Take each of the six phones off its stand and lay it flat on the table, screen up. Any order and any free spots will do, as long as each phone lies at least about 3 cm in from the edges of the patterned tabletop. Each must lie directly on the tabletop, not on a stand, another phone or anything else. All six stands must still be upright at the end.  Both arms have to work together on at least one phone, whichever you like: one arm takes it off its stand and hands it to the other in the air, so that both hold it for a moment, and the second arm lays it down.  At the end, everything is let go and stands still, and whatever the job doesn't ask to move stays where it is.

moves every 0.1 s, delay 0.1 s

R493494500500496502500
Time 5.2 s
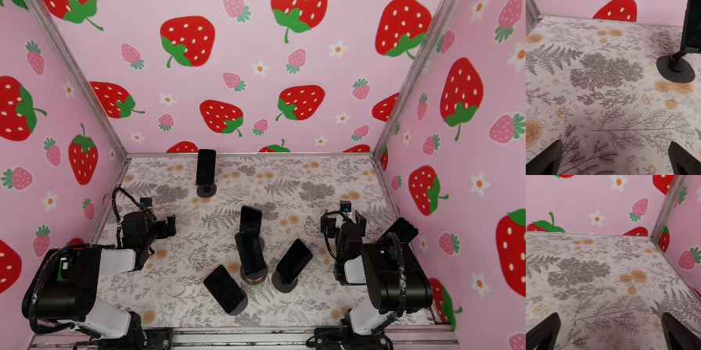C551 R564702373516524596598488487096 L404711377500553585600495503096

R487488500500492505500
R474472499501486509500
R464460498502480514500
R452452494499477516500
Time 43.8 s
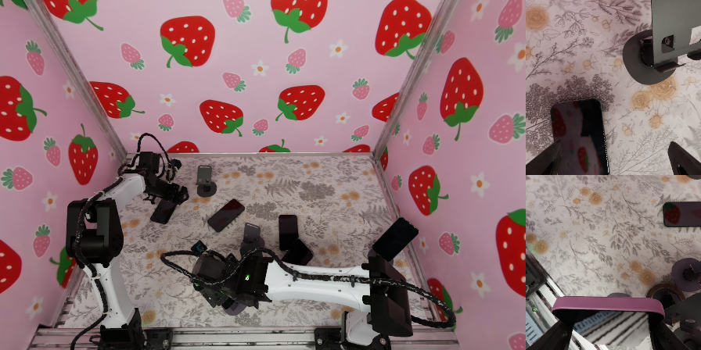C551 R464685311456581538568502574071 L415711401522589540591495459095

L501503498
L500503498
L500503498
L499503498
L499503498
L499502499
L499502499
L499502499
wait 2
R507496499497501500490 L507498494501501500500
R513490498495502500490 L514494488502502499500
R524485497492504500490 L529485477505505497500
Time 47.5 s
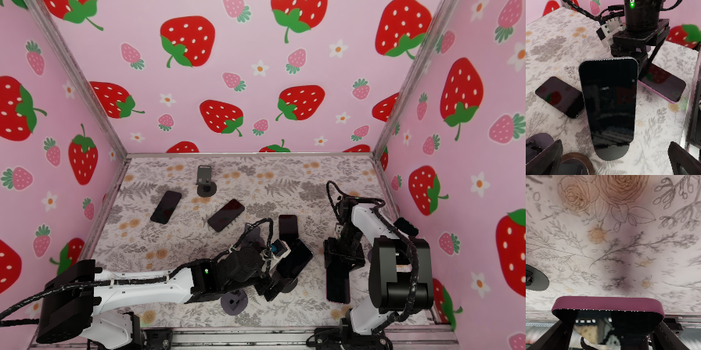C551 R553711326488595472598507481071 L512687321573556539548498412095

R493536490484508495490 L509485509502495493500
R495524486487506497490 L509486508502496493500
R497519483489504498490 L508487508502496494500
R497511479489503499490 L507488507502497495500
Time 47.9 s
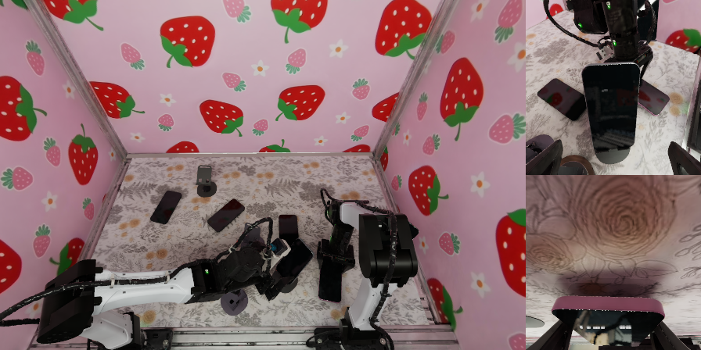C551 R552723330491594467597501474071 L512685322574554541549498413095

R497506477488502499490 L505492505501498497500
R497502476487501500490 L503496502
R497501476487501500490
R498499475486501500514
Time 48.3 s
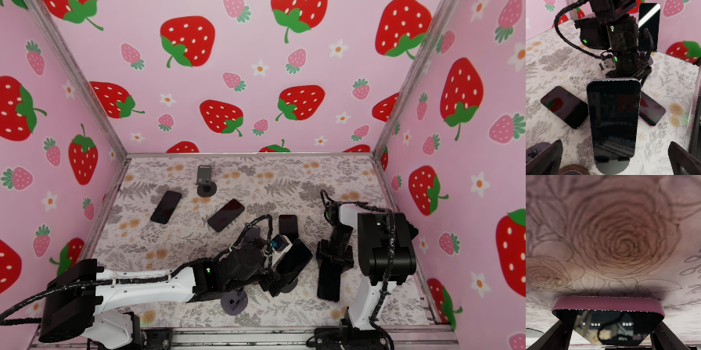C551 R552725331491595469596500473071 L514682323575550543551497414095

R498498475486501500513
R498493476487500500524
R497488480489500500513
R501474486496503498507
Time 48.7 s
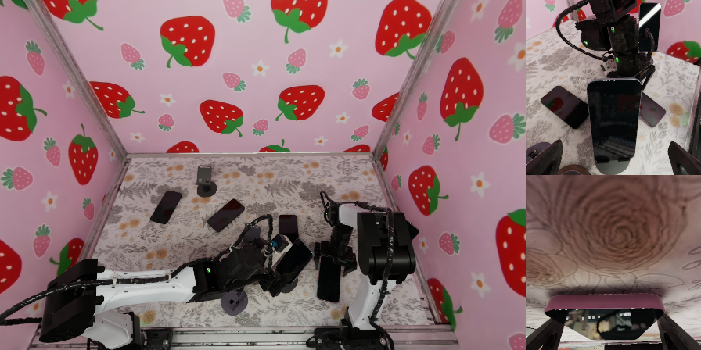C551 R552725329491593465596499473092 L514682323575550543552497414095

R505461493504505495500
R512451499516509491500
R519449502523512487500
R525454500526515484500
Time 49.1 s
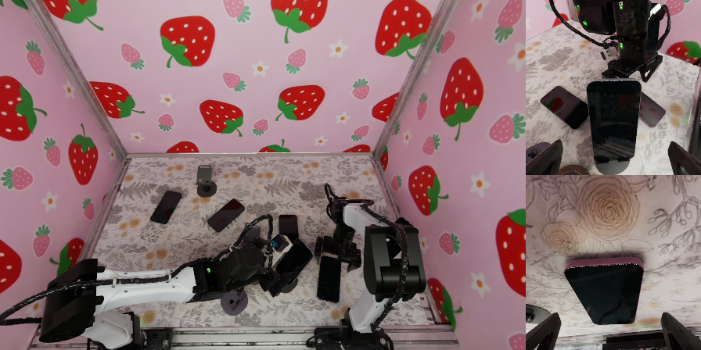C551 R553714331494598480595499468095 L514682323575550543552497414095

R529461498525517483500
R535463500526517482500
R540460504528518482500
R548458505529518481500
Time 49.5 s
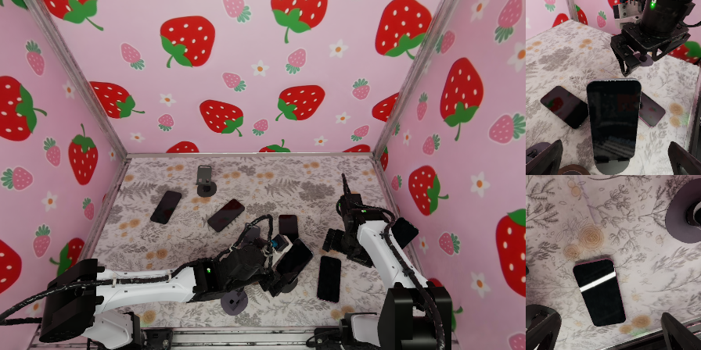C551 R560700333509599514589498455095 L514682323575551543552497414095

R554456505529518481500
R554464506528518481500
R552471507528518481500
R547480510527516482500
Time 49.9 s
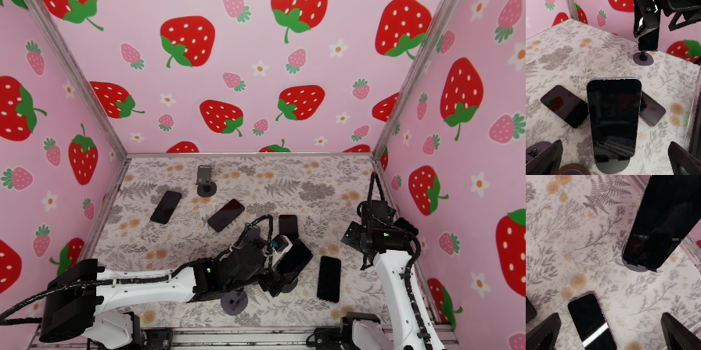C551 R575687334531586542579502438095 L514683323574551543552497414095

R544482513528516482500
R539483515527514483500
R536484516525513485500
R530486515520510488500
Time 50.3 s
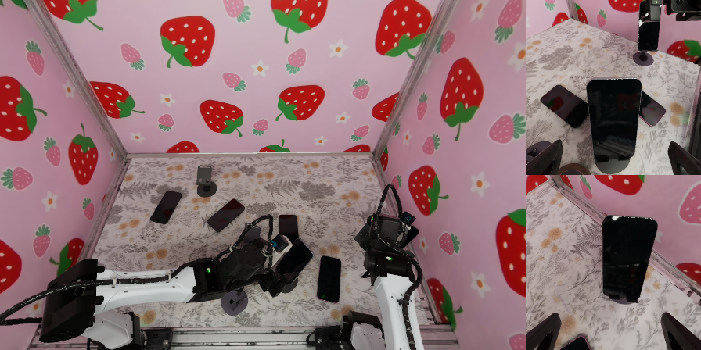C551 R586685336550567555569507428095 L514683323574551543552497414095

R524488514516507491500
R516489511511504493500
R510491508507502495500
R506493505504502497500
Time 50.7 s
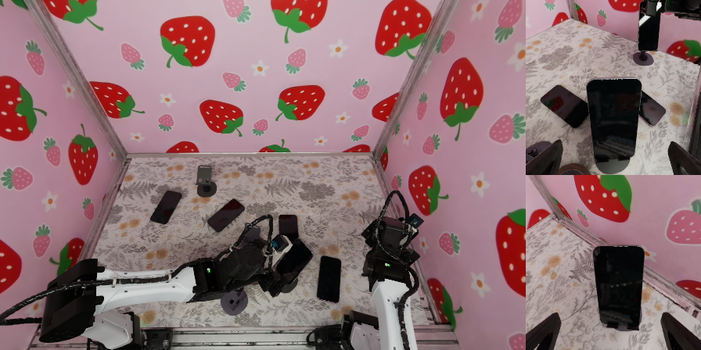C551 R592684340558555559565512425095 L514683323574551543552497414095

R505496502502502498500
R504499501
R504499500
R503500500
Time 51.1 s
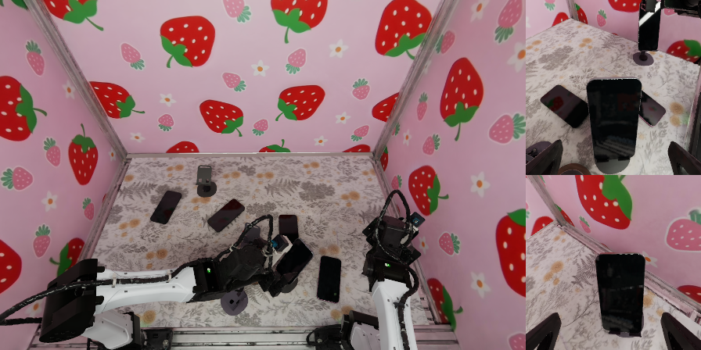C551 R593682340560553561565513425095 L514683323574551543552497414095

R502501500
R502502500
R501502499
hold
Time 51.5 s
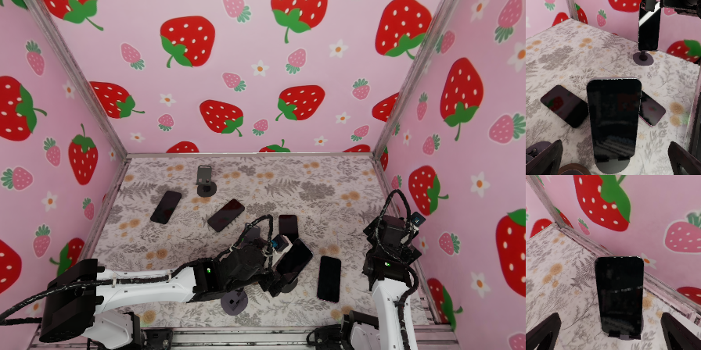C551 R594682341561552560564513424095 L514683323574551543552497414095

hold
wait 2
L508505504500499501500
L515511507499498502500
L523518513499497503500
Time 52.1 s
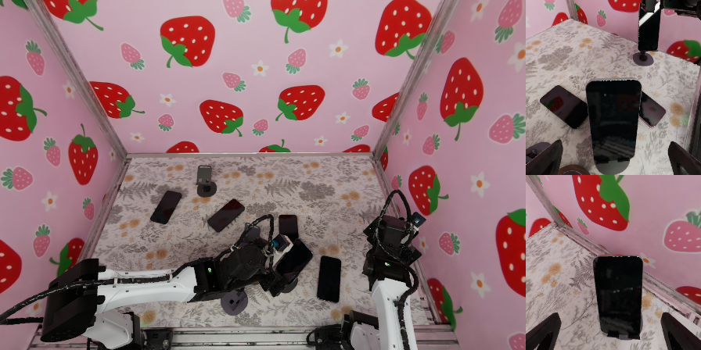C551 R594682341561552560564512424095 L515683324574551543552497414095

L526523516498497504500
L522519517499496503500
L517513517499496502500
L510508515500496501500
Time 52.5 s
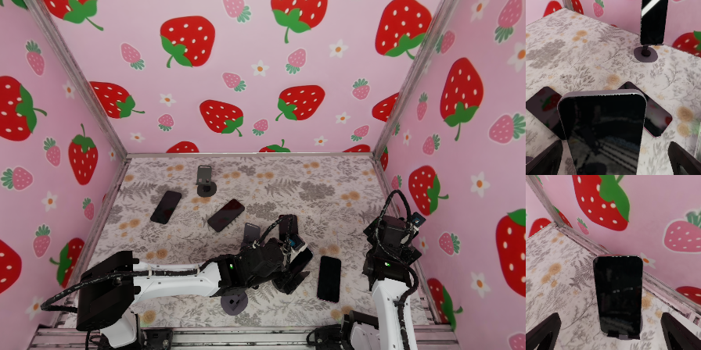C551 R594682341561552560564512424095 L524691326571556542552498414095

L507506513500496500500
L502505510500497501500
L499504509500497501500
L497502508500497500490
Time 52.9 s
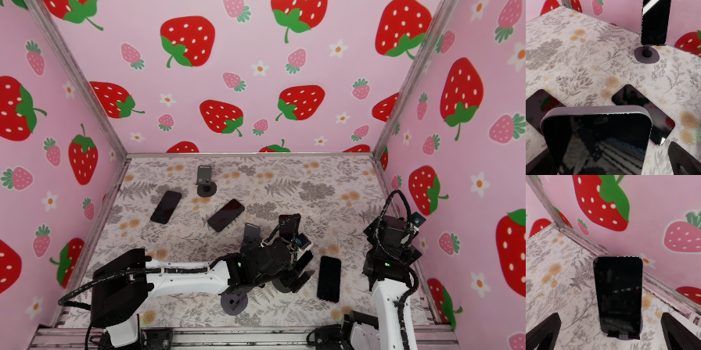C551 R594682340561552560564513424095 L528692328571556542552498415095

L497502508500497500490
L496503508500497500494
L496503508500497500500
L496502507
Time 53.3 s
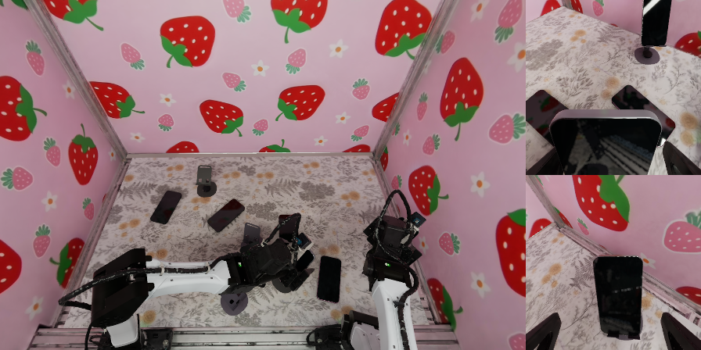C551 R594682340561552560564513424095 L528692328571556542553498415086

L497502505
L498502503501499500460
L499502501501499500460
L499502501500500500460
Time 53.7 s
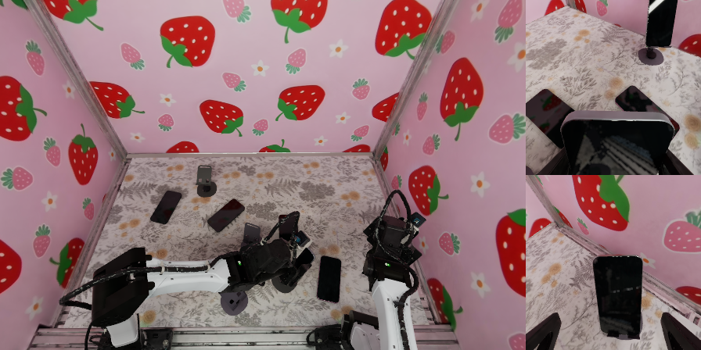C551 R594682340561552560564512424095 L527692330570556544554498416071

L499502500500500501460
L499502500500500501460
L500497501
L501491502
L503485502
L504478503
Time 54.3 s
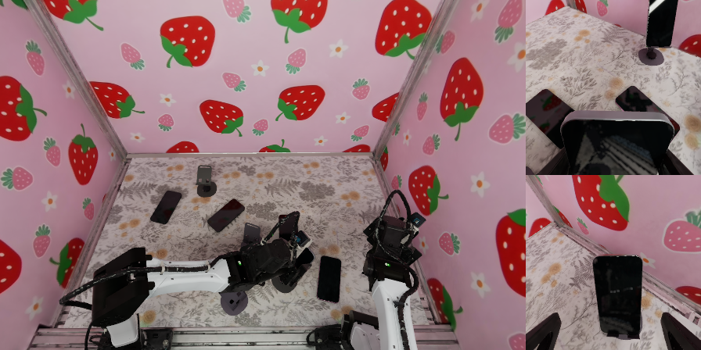C551 R594682340561552560564512424095 L527692330570557544554498416071

L503474502
L503470501
L502474500
L502475500502500497490
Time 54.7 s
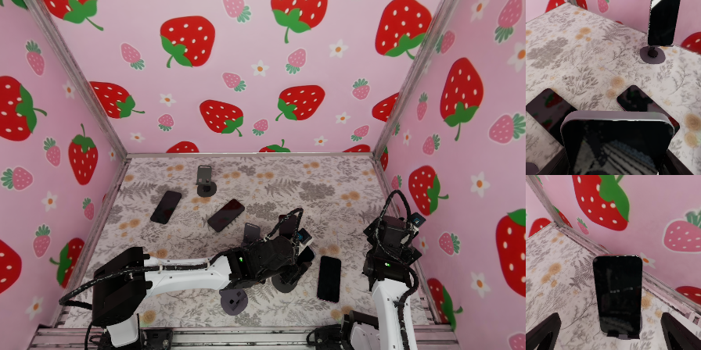C551 R594682340561552560564512424095 L527691330568560543555499416071

L503475501502500496490
L504474501502500495490
L505473501502501494490
L505472501502501494490
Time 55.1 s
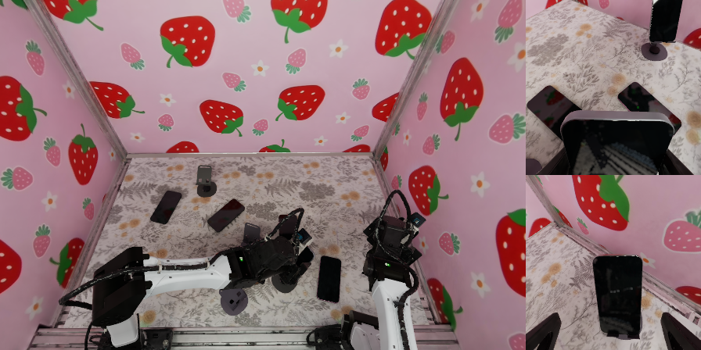C551 R594682340561552560564512424095 L526691330566561543555500416071

L505474501502501494490
L503478500502500495490
L501484499501500497490
L501493499
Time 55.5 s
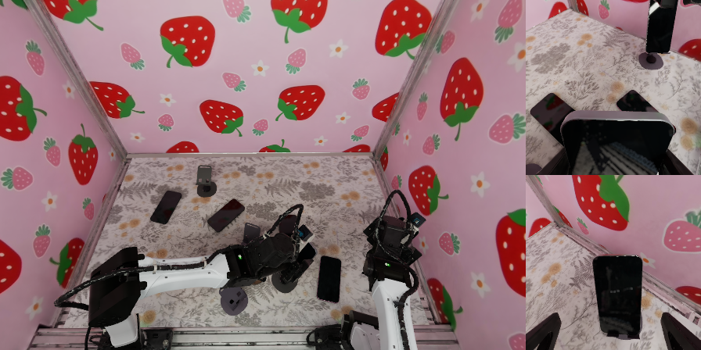C551 R594682340561552560564512424095 L528686331569557544555499416071

hold
L500504499
L500504499
L500503499
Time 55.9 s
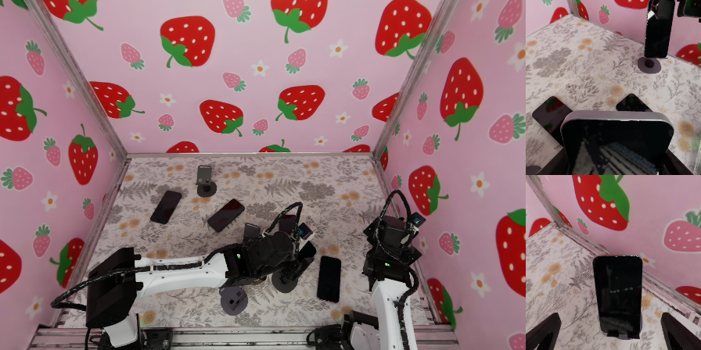C551 R594682340561552560564512424095 L528684331570556545555498416071

L500503499
L500503499
L500503499
L500502500
L500502500
L500502500
L500502500
L500502500
L500502500
L500502500
L500502500
R505505505496501501500 L494496499
R510510509492503502500 L488489498498500502490
R519518516487505503500 L477483498495499504490
R525520521485506504500 L468475498492498505490
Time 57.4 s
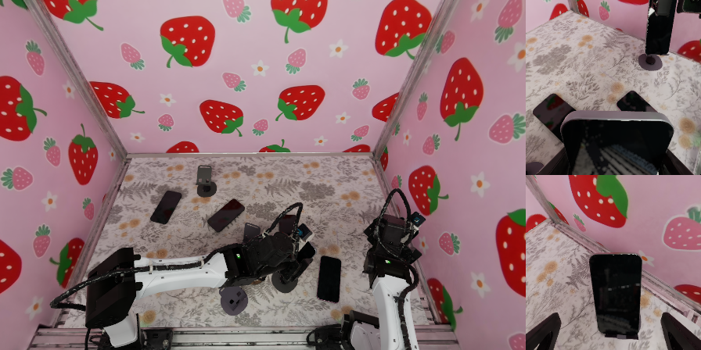C551 R595685341561556556563509423095 L526685330568559544555499416071

R526517520487506503500 L453467502488496508490
R523513518491506503500 L441466503484494511490
R518505514495504501500 L427475502480493515490
R514503512497503501500 L418487499478493519490
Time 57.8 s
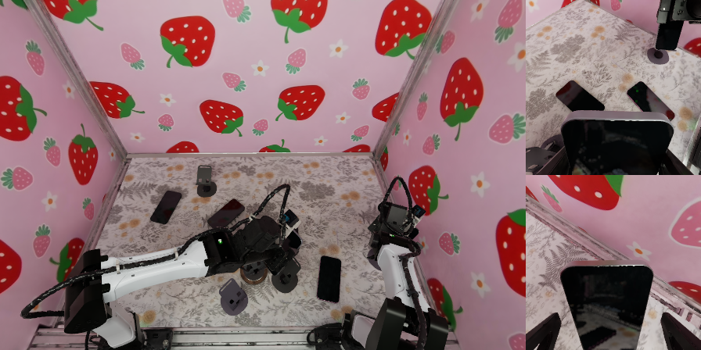C551 R602694346560569541557498418095 L513674333561567542560496420071

R510499508 L413502495477494521490
R507496507 L413511491478495522490
R504494506 L415520488479496522490
R504494507 L418523486480497521490
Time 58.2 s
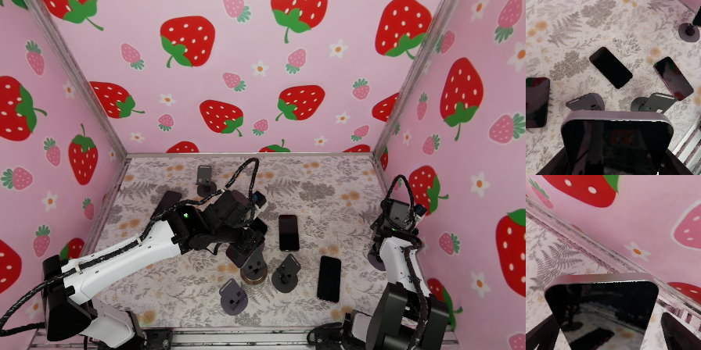C551 R604696347560571537556496417095 L488671338544582536570494429071

R504494507502500499490 L423531486481497519490
R503495505501500499490 L425541484481497519490
R502497503501500499460 L432555480480497519490
R501499502501501499460 L440561480479497518490
